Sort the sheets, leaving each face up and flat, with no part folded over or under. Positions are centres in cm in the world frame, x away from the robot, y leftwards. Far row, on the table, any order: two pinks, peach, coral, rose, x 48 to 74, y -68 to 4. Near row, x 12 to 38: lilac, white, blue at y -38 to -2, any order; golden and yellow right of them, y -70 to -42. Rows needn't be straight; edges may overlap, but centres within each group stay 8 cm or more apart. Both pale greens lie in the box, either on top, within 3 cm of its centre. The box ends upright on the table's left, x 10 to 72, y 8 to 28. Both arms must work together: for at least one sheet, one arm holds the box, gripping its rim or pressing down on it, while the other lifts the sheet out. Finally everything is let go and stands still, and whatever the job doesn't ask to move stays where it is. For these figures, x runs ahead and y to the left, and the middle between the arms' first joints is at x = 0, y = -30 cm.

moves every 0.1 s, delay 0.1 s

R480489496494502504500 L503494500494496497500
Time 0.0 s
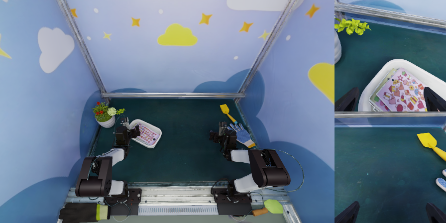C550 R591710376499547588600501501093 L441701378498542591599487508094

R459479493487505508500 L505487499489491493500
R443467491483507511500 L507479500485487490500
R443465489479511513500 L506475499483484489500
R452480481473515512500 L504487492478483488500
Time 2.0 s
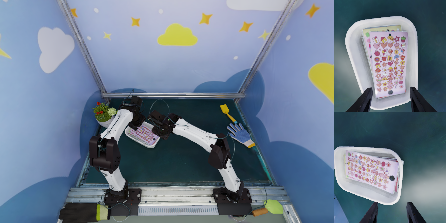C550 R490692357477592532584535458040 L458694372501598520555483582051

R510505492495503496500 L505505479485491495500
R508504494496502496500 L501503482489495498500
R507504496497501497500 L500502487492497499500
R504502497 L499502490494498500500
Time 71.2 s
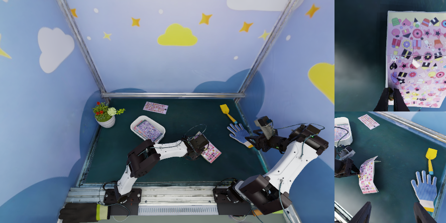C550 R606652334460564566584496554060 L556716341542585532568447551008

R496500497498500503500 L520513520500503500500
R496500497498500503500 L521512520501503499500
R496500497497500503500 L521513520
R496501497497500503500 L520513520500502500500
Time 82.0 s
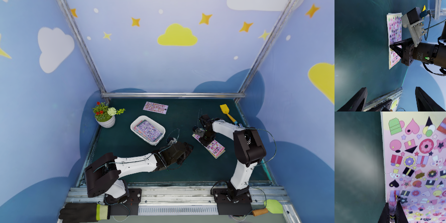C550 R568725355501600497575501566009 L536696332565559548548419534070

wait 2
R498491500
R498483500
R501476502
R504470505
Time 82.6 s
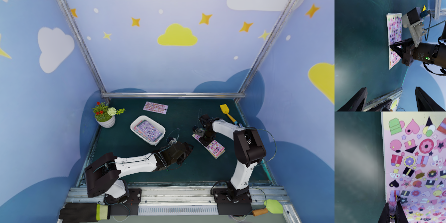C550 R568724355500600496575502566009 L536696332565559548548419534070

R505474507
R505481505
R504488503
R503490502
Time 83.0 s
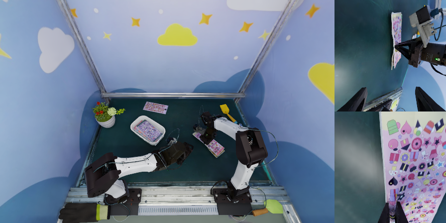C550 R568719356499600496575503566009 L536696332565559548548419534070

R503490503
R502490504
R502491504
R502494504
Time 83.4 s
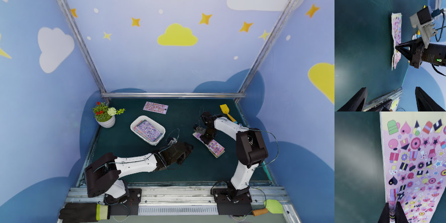C550 R569718355499600496575504566009 L536696332565559548548419534070

R502497503
R502499502
R502500502
hold
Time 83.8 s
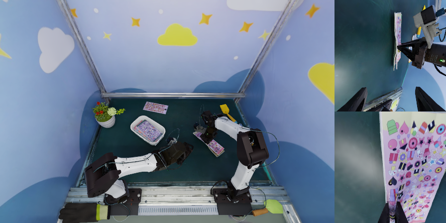C550 R569717356499600497575502566009 L536696332565559548548419534070

hold
hold
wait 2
R497509498
R494518496
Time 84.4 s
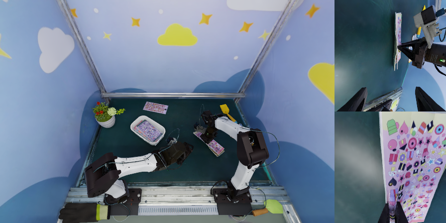C550 R569717356500600497575502566009 L536696332565559548548419534070

R494522495
R496524495
R497519496499500499514
R497516497498500499506
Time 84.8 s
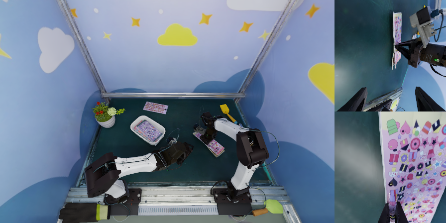C550 R569720356500600499576501566012 L536696332565559548548419534070

R497514495498500499516
R498514494497500499510
R498513493496500499507
R498513492496500499500
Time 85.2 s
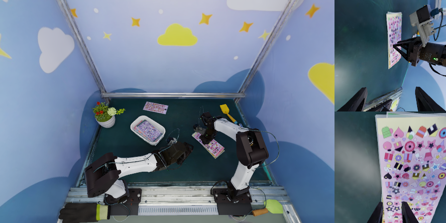C550 R569720357500600501576500565027 L536696332565559548548419534070

R499511492496500499500
R499507494
R500502498
hold
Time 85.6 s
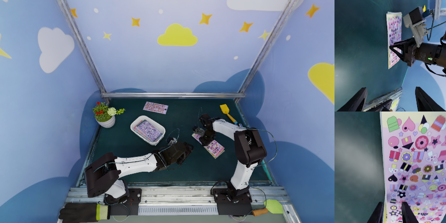C550 R568723355501600497576501565027 L536696332565559548548419534070

hold
R498500498500499501494
R496500497500499501494
R496500497500500500488
R496499498500500501488
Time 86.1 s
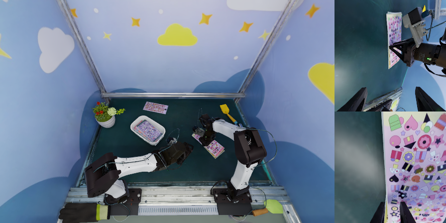C550 R568723355501600497575501566020 L536696332565559548548419534070

R498498500501500501490
R499498500501500501493
R500498500500500501495
R500497500500500501495
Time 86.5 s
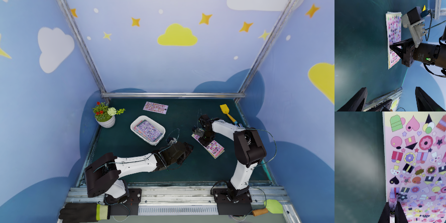C550 R567724354501600497575501566008 L536696332565559548548419534070

R500497500500500501495
R499497500500500501495
R499497500500500501504
R499497500
R499497500
R499498500
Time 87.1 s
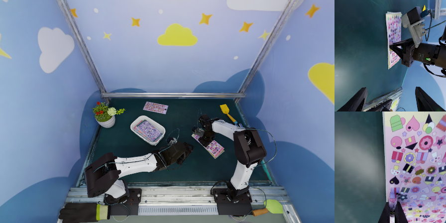C550 R567724354501600497575502566008 L536696332565559548548419534070

R499492500
R500486501
R502479503
R503474506
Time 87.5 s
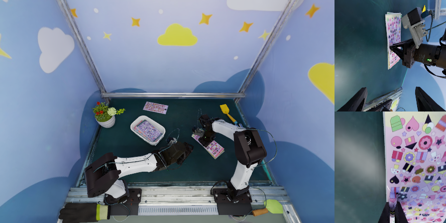C550 R567722354500600496575503566008 L536696332565559548548419534070

R503480506
R503488504
R503495501
R502497501
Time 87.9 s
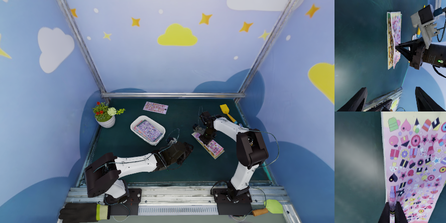C550 R567717355500600497576503565008 L536696332565559548548419534070

R502497503
R501497503
R501497503
R501498503
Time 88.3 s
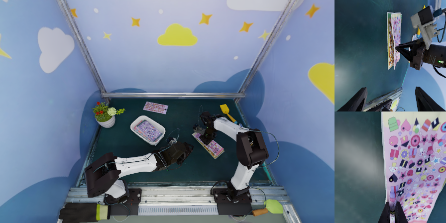C550 R568717355500600496575503566008 L536696332565559548548419534070

R500498503
R500499502
hold
hold
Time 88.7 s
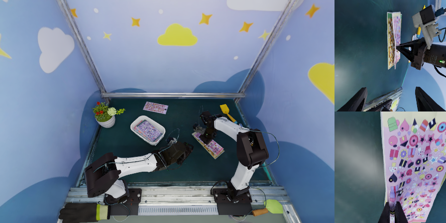C550 R568717355500600497575503566008 L536696332565559548548419534070

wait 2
R504488504 L479500511495499505494
R508476507 L459500521490497511494
R513463512500502499500 L441499529486496516489
R518459513500505499500 L435501527483496519493
R523464515498508499500 L434509519480499522490
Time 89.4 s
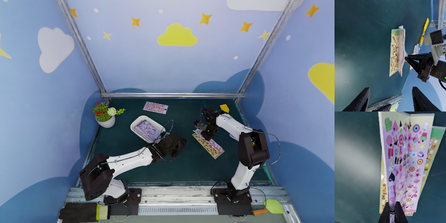C550 R570708360499600500576501565008 L525692341558566548551425543060

R526472516497511499500 L433517514477500524493
R529488523497515500500 L432521512476501525490
R530504530496517500500 L433526512475501525493
R531516536496520501500 L433529512474501524492
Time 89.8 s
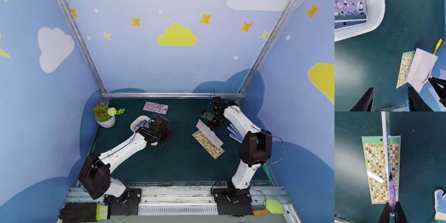C550 R579696371498600506585498553008 L502690355539584539560445558046

R530518541498521501500 L434528513474500523495
R529516544500522502500 L435527514475500522492
R528514546502523502500 L435526515476500521494
R528515547502523503500 L435525516476500521493
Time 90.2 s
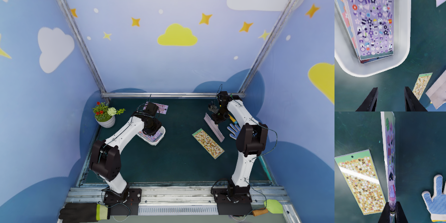C550 R589698384499600509593498536008 L485694365523594525565466568037

R528517546501523503500 L433524517476499521495
R527519545501523504500 L444530510479500518495
R526520543500523504500 L455535501481500516500
R519526532499518504500 L472544488484501512500
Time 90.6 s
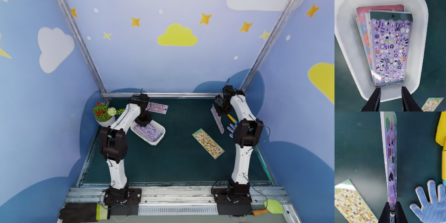C550 R599698401500599516599498515008 L467699377508599512565486575030

R511531521497512503500 L485547487488502508500
R498535507494507503500 L491537487492502505500
R489534505494504502500 L493528489493501504500
R481533503494503502500 L494519493495500504500
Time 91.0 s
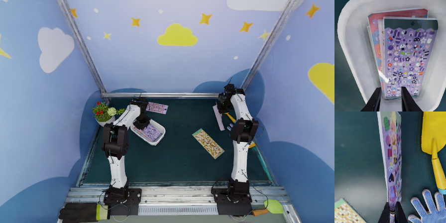C550 R603703409500599517600499503008 L463707376503600504567495574030

R475531502494502502500 L494516493495500504500
R470531502495502501500 L494516491494499504500
R470532501495502501500 L493516489493499504500
R473535501495502501500 L494515490493499503500
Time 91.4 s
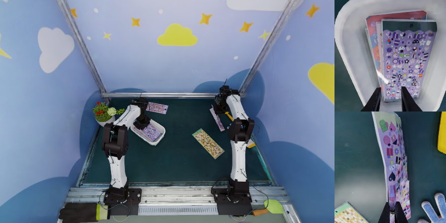C550 R595707409499599514600500503008 L463709376502600505567496574030

R476540500494502501500 L496510491495499502500
R479542500494503500500 L498504494497500501500
R480544500493503500500 L499500495
R481543499493502500500 L499498498
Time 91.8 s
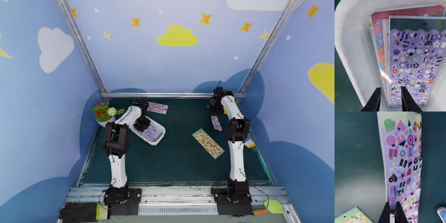C550 R589712409499599512600501503008 L462712374500600501567500574030

R481540499493502500500 L500498498
R487530500495502500500 L500498499
R492522501497502500500
R497517501498502500500
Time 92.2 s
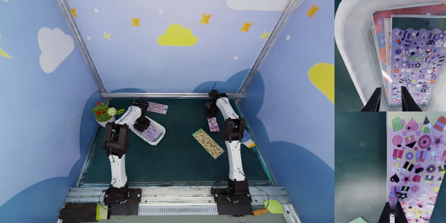C550 R584718409498600508600501503008 L462712374500600500567501574030

R498516500498502500500
R498516500497502500500
R498516500497502500500
R498516500 L501498501
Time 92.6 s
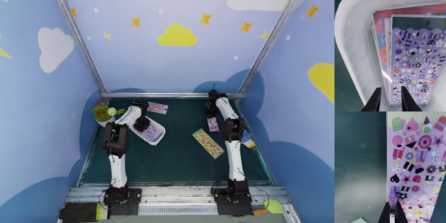C550 R584719410498600508600502501008 L462712374499600500567501574030

R499513498 L501498501
R499506499 L501498501
R499501499
R499501499
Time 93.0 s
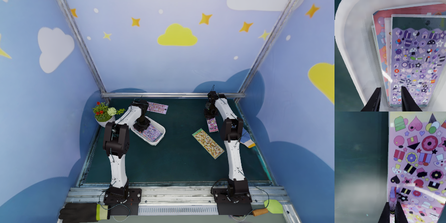C550 R584722409498600506600502500008 L462712374499600500567501574030

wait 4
R494501500
R488501500
R483501500
R480499501
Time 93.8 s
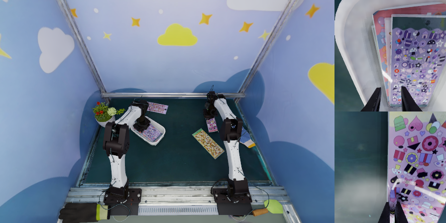C550 R582723409498600506600502501008 L462712374499600500567501574030

R481497501
R483496501
R490497499
R496498498
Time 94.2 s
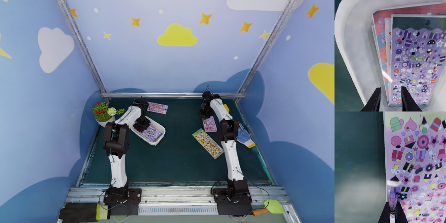C550 R575723410498600507600502502008 L462712374499600499567501574030

R501498498
R503498499
R503498499
R503498499
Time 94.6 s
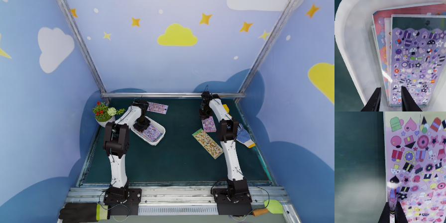C550 R574723410498600506600502501008 L462712374500600500567501574030

R502498500
hold
hold
hold
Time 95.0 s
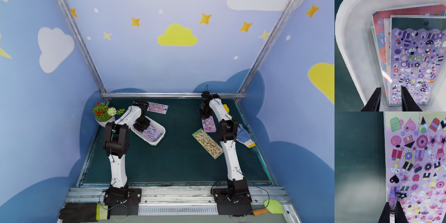C550 R574722409498600506600502501008 L462712374500600500567500574030

hold
hold
R500501500500500500514
hold
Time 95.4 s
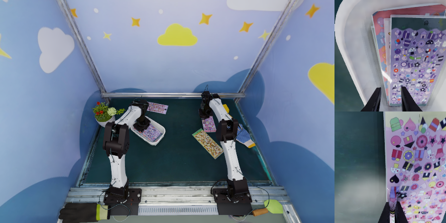C550 R574722409499600506600501501012 L462712374500600500567500574030

hold
R500500500501500500491
R500500500501500500494
R500500500500500500495
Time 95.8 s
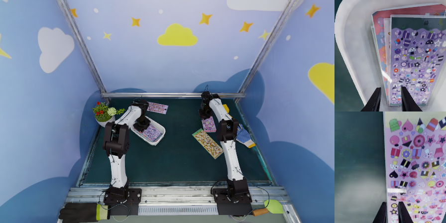C550 R575724409499600504600501501014 L462712374500600500567500574030

R499493503
R499491504
R500496501
hold
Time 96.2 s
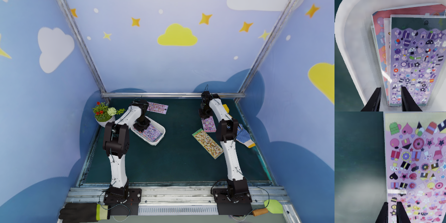C550 R574723410499600507600501501013 L462712374500600500567500574030

hold
R500500499500500500511
R500500499500500500511
R500500500500500500506
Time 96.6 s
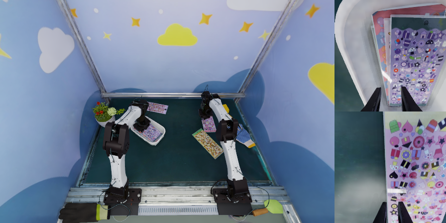C550 R574723409499600506600501501020 L462712374500600500567500574030

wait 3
R497484497502500500500
R495470494503501500500
R480463483504506502506
R465457475506510505506
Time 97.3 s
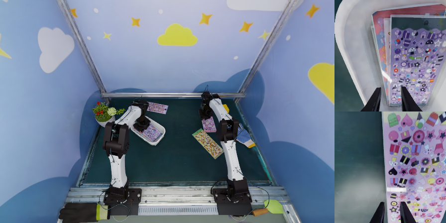C550 R574721408499600505600501499024 L462712374500600500567500574030

R450459467507514507506
R441463470510517508500
R439469473510519509505
R441474473509521510500
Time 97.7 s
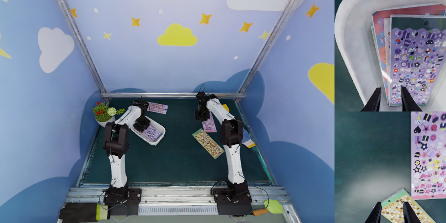C550 R561710395497600508599504489032 L462712374500600500567500574030

R442477473508522511505
R443478471508522511500
R441480471508521510500
R440483471507520510500
